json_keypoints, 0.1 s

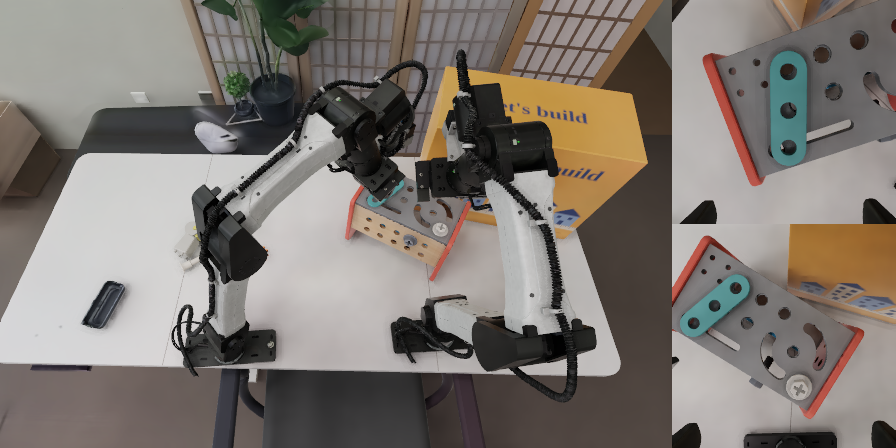R 198 -223 300, 42 -1 -91, -1 -100 1, 94. L 262 -99 245, 22 -26 -94, -78 -62 -1, 79. Camera -197 3 862, 51 -3 -86, -6 -100 -1
{"right": {"points": [147.1, -221.5, 409.0, 198.7, -166.0, 299.8, 197.0, -280.0, 300.6]}, "left": {"points": [235.9, -67.8, 357.8, 222.8, -130.1, 244.7, 300.6, -68.5, 245.3]}}

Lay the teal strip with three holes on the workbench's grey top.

{"right": {"points": [146.9, -221.6, 408.8, 198.4, -166.0, 299.7, 196.7, -280.0, 300.4]}, "left": {"points": [234.1, -65.1, 365.0, 222.3, -130.3, 253.1, 301.1, -68.0, 253.6]}}
